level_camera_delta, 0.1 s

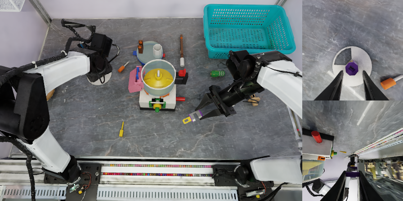R 148 559 183, -67 69 -27, 39 1 -92, 28. L -251 652 409, -29 87 40, 81 0 58, 44. Camera 693, -3 92 38, 100 3 0

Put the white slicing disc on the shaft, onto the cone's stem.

R500500500500500500472 L495511506500499500500
